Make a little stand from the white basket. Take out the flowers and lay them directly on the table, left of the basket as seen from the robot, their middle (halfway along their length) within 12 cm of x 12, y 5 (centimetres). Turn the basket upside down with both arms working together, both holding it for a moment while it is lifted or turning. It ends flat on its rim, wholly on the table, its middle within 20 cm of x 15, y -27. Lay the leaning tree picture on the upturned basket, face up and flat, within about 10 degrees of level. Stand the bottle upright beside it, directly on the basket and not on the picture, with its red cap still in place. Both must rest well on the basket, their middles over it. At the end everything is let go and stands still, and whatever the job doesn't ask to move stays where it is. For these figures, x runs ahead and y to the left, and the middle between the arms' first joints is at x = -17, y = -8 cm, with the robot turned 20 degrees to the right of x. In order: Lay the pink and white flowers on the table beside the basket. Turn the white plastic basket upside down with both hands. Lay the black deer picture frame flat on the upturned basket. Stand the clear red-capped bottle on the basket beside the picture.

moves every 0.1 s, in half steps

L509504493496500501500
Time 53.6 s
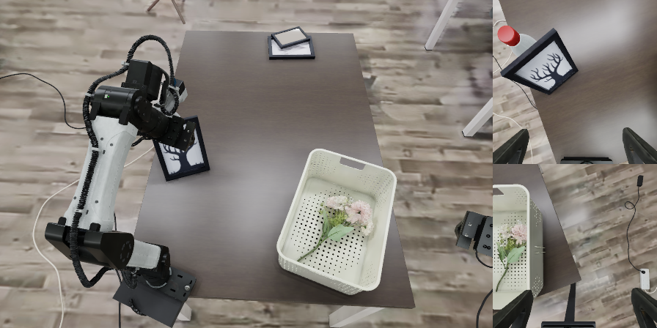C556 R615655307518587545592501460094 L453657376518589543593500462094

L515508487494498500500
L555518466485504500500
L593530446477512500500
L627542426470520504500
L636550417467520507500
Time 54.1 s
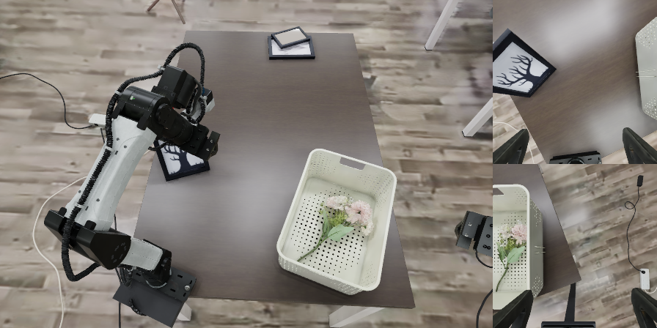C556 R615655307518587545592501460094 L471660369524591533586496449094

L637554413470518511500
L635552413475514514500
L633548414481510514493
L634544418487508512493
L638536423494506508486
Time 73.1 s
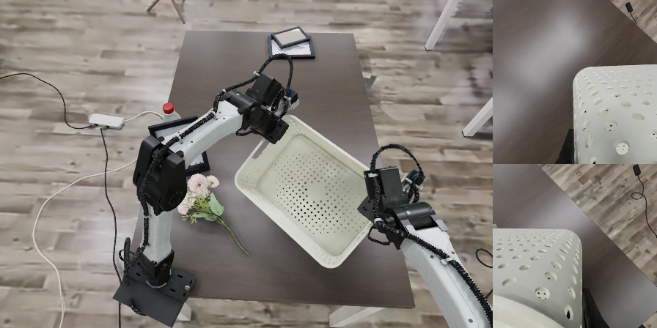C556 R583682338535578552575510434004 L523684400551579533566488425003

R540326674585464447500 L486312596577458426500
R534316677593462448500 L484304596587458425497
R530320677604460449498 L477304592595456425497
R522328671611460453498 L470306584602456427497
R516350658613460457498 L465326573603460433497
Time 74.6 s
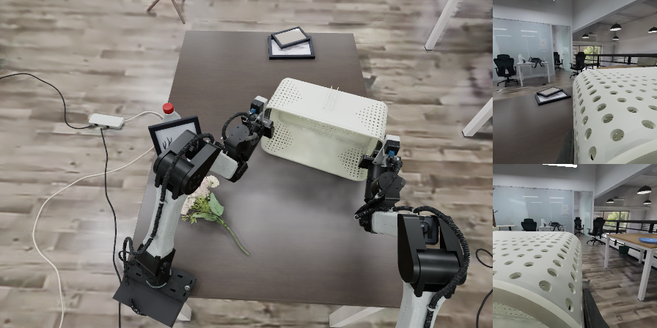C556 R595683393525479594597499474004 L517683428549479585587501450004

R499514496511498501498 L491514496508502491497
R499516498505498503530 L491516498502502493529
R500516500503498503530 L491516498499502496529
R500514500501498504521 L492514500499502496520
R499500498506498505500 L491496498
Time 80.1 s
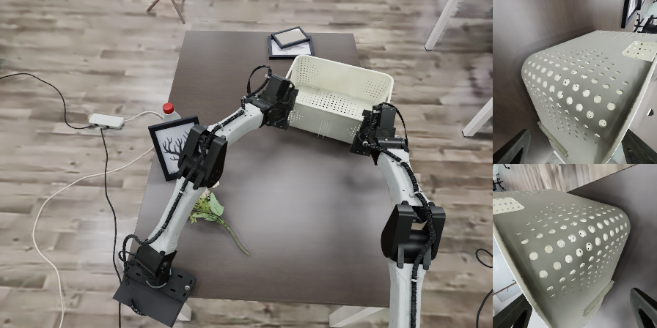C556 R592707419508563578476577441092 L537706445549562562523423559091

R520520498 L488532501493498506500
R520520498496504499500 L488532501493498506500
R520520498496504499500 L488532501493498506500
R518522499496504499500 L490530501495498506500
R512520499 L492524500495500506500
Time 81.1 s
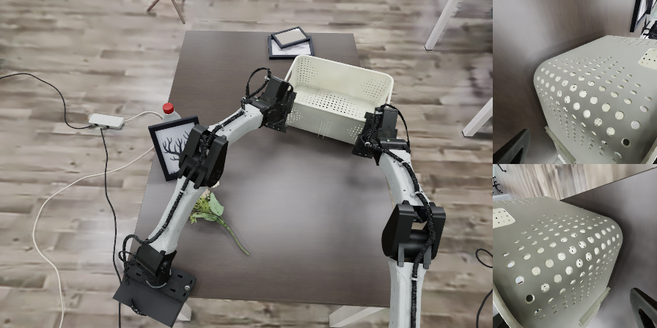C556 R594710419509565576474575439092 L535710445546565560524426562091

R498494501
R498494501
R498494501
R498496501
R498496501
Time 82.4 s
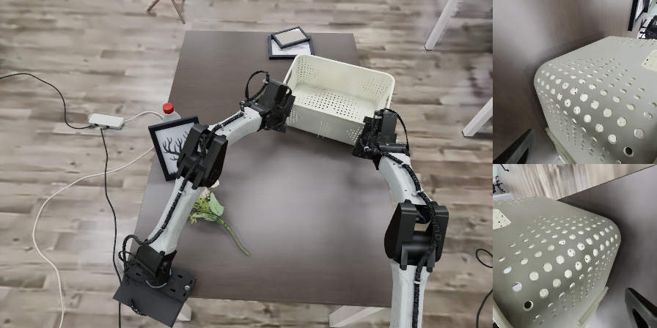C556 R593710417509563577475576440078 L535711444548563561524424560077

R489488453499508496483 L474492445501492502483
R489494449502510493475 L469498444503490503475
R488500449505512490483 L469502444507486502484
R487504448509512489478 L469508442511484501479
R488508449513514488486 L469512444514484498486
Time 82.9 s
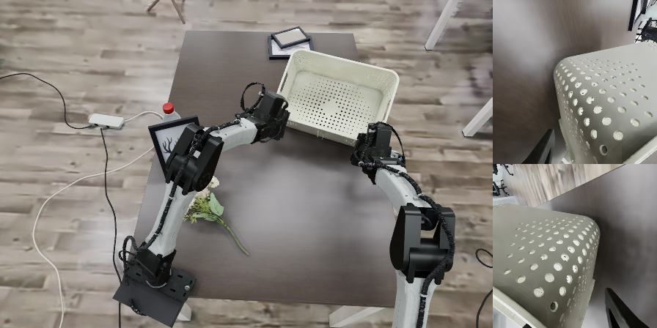C556 R589712407513562578476578442041 L530713434546562564525422557039

R488512451518514489484 L471514448518484497484
R492510457521514488490 L472512454521482494491
R496502464523514487490 L474502462524482491491
R498490471527514486495 L479490469530482487495
R499476482532514487500 L483478476530484487500
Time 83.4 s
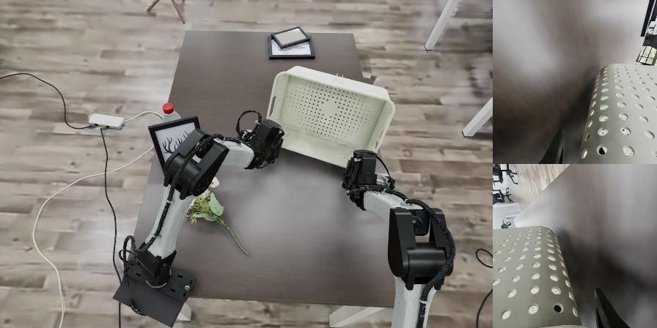C556 R586727395520560577479580443024 L525728422540561569526421555023

R495468489534512488500 L490470480531486485500
R495462497535508490500 L499460488532488482500
R497462503533508491500 L502462491530490481500
R499468502527506492500 L502468493525492485500
R498478501521504492500 L500478492519492488500
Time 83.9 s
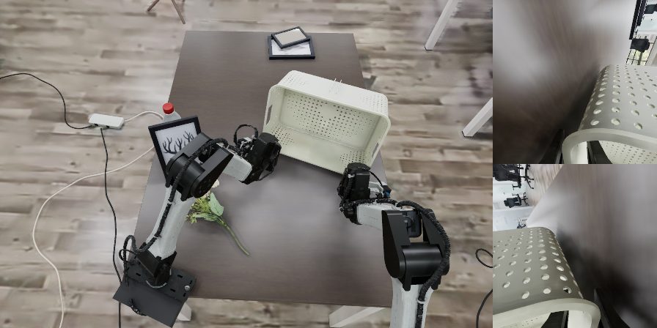C556 R584728392525550583481586453024 L523729420540551576521414547023

R498486499515502494500 L497488490514494492500
R499494498511502495500 L497496488511494495500
R499496498507502494500 L495498491507496496500
R499498498505502494500 L495500491505496496500
R499500496503502495500 L497498488505496496500
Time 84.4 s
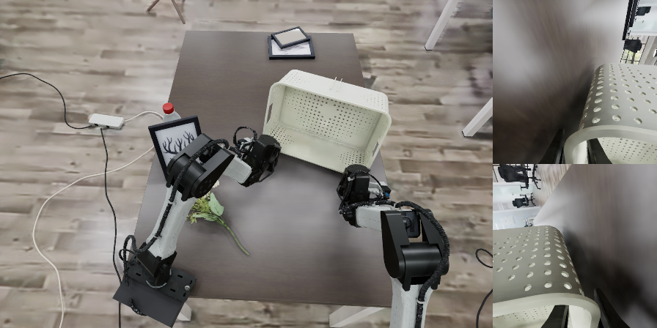C556 R584727392526547585481588457024 L524728420541548578519412544023

R499502496 L495500489505496496500
R499502496 L495500489504496499500
R499502496 L495500489504496499500
R499504496 L498498492
R501504498 L499494496
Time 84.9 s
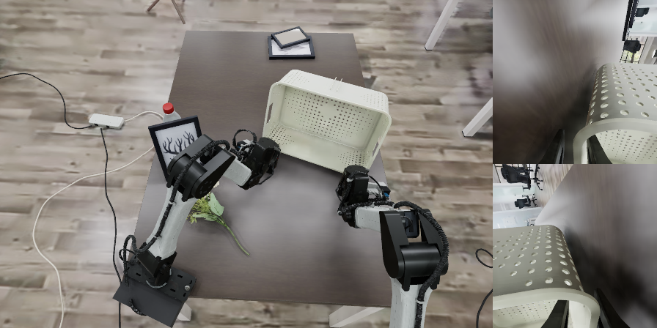C556 R584727392527545585482589458024 L523729418540547579519412543023

R501504498 L500492500
R502504499 L498494501
R501506498 L500496500
R499506498
R499506498
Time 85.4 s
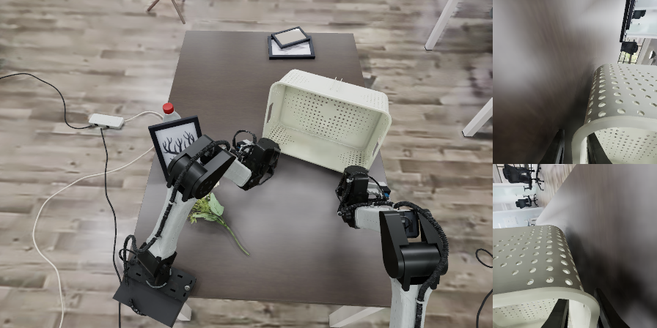C556 R584727392528545585483589459024 L523728418539546580517411543023

R500506500
R500506500
R500504500
hold
hold
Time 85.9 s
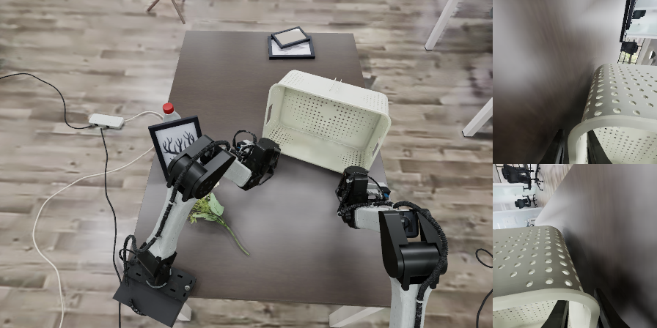C556 R584727392528545585483589458024 L523728418540546580517411543023

hold
R499500498 L499500498
R499502498 L499502496498500501500
R498506492494500502500 L496504493494500502500
R496508487492500502500 L495506489492500502500
R492508479489500505500 L490506480489500505500
R490510472485500506500 L488506472487500506500
R485504463483500507505 L486500467485500506506
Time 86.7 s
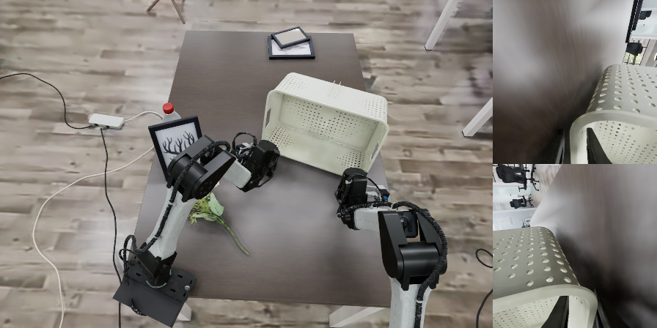C556 R583730390527549583482587455025 L522730416539549578518413546024

R484492459486500508505 L483490463485500506506
R480484445481500507506 L478490452482502511505
R477484436477498507500 L471490444482504516500
R474470424466486491500 L467476435486518531500
R474456416460472476500 L461462430490530546500
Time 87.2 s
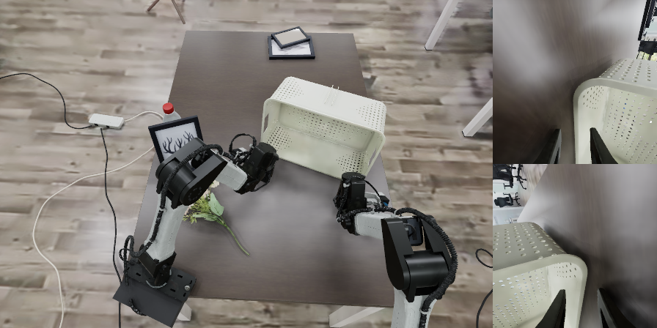C556 R580729380526558577485582444031 L518728407536559573527419552029

R479426421454452457500 L461438438502550564500
R485404427452438443500 L462422446508568577500
R494394441453426437500 L464420461511580582500
R499396452452420435500 L464420475512584586500
R508396469452416435500 L471412494516588583500
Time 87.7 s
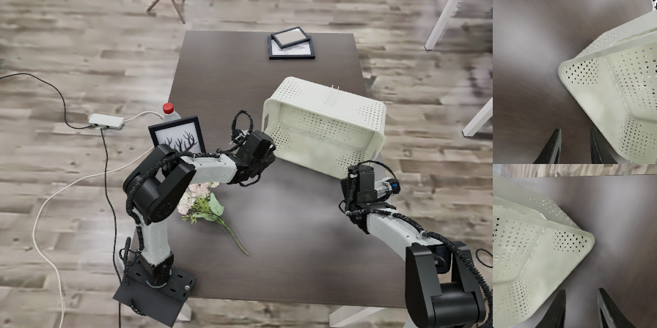C556 R578713371522568570535562430031 L513713400535568564573437527029

R515390479454414434500 L469402507519590582500
R529384483457412431500 L468396513521596581500
R533380484459408431500 L470392517524600583500
R538372495464412433500 L474386532527596578500
R544366508471416435500 L479386543529590571500
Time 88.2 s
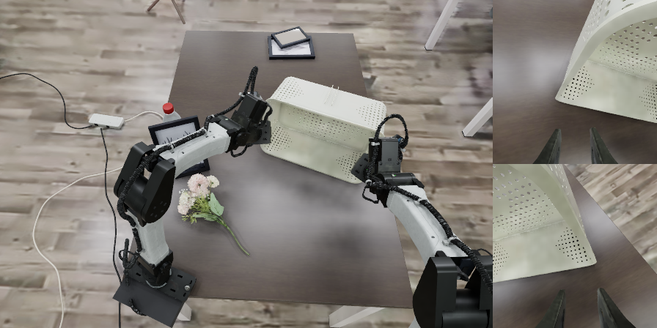C556 R586692375520573566585521451031 L509690409534572561594477474029

R537390514482438451500 L485414542522568554500
R529430513484456467500 L492454536512548540500
R512488497480472483500 L491504513498532530500
R503512489482482495500 L494522500491522519500
R497508484486488502500 L494518493491514511500
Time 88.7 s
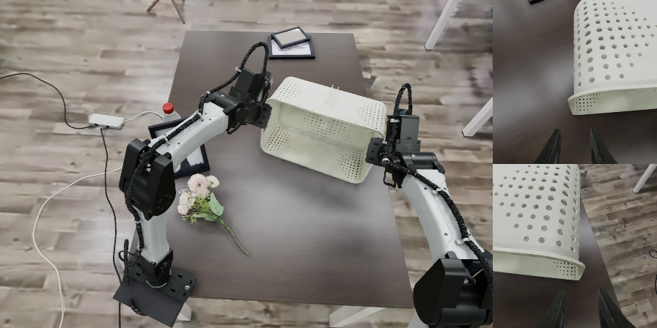C556 R591680379521572566595500470031 L509680415534572561588499452029

R499496488493492506500 L495506497493510504500
R500492492496496507500 L498502501494508502500
R500488494498496507500 L499502502494506500500
R501488496500498506500 L499500502496504499500
R497490497
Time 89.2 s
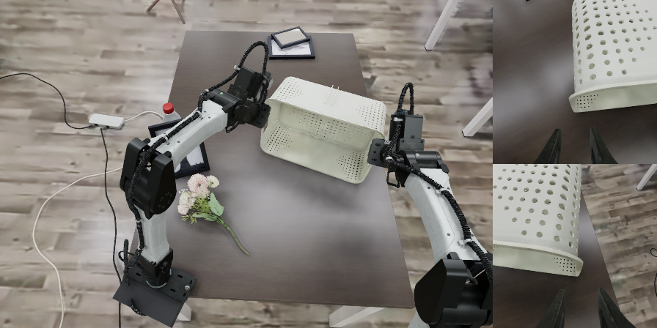C556 R591680378518574565596501472031 L508680415535574558586499450029

R497494497
R498494499
R500492500
R501492502
R500492500
R500492500
R502492499
R502492501
R500494500
R500494500
R501496504 L502502508
R502500508 L505504511502500499500
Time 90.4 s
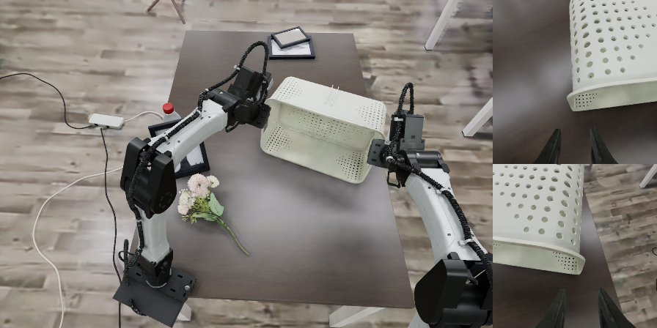C556 R591680377517574565596501473031 L508681415535574557586499449029

R504516520500502500500 L510520522500502500500
R507534531496502501500 L515534531497502503500
R510556543490502503500 L522546541495502504500
R514580550485502504500 L527550542493502504500
R514580540485502504500 L524540533493502504500
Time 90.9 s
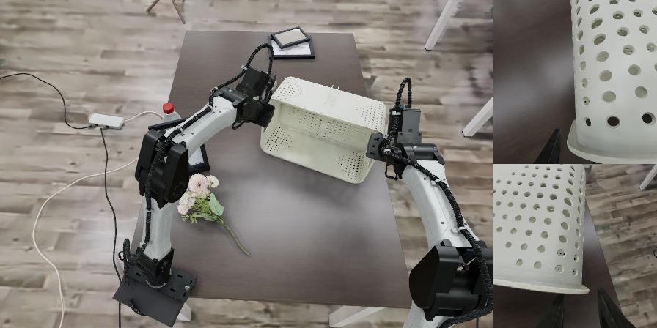C556 R592683384518574564596501472031 L512689422533577554586499449029

R512568528485502504500 L517526522495502504500
R504546513488500503500 L509512508
R500530506492500502500 L502504499
R498530501492500502470 L499504496498502501470
R499534498492500502470 L499504496498502501470
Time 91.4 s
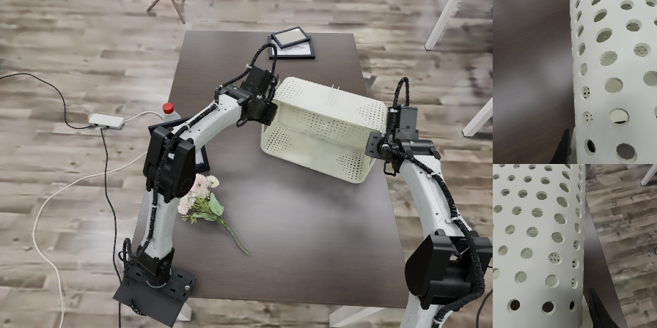C556 R594686387518576563596500472011 L514691424532578554586499449009

R499534498492500502488 L499506496498502501490
R496532499494502508492 L500506494496502499492
R496532499494504508492 L500506494496502499492
R496532499494504508492 L500506494496502499492
R496522501496504507492 L501498496499502498492
R499514502500504506492 L501490498501502498492
R498476509515504502492 L505452503516500489492
R498438513530504497492 L508414506530500483492
R493406506551504489492 L503382497550498473492
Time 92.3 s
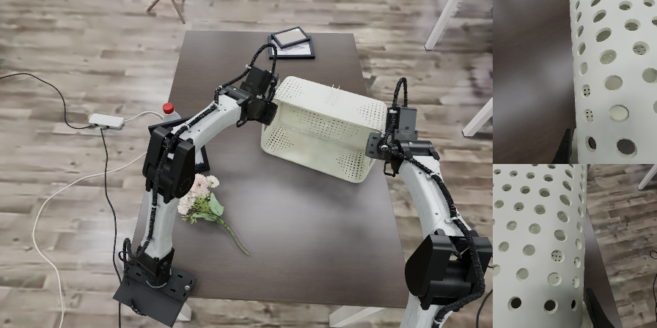C556 R594687387520574564596498473009 L514690424534576556586500449008

R489372497572504481492 L498350486571498463492
R482360482588504475493 L490342474587496456492
R485346477603506468493 L488334472600494450492
R488348472612506464493 L489344470609492444492
R489350470620504461493 L489348468614492440492
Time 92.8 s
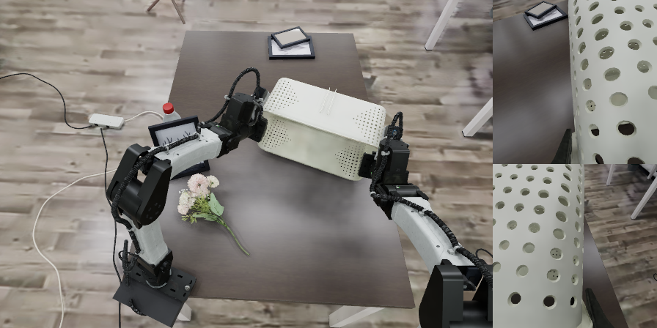C556 R589687378524550583596498473008 L508687415543551575586503448008

R488370466619504459493 L489370463614492440492
R489388453619506459493 L482392451613492438492
R485432446603506462493 L478436444601492446492
R481474443590504466493 L474480439588494452492
R484514453568504470493 L477524448571494463492
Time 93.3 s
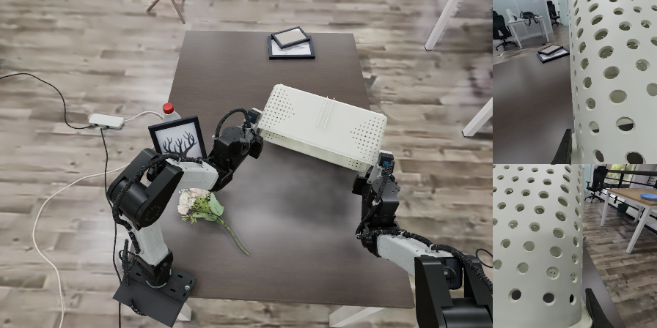C556 R588692374528515595596496472008 L507691410548517586586509450008

R487548456549504474493 L478564454550494473492
R487550462529504479493 L482566457534494480492
R490550474509502487493 L482558468516494491492
R494536479 L488524479508494498492
R495532483491502498493 L489522482
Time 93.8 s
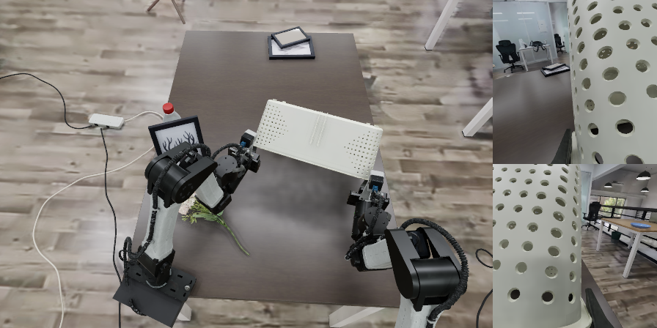C556 R587698371529493595595491470008 L506699407548497588587508452008

R495530483489502499523 L489520484497496503492
R496530485487502499523 L491520484497496503492
R496526485489502497518 L489520484497496503492
R496508487494502493500 L489520484497496503492
R495494491498502492500 L492520488495496504492
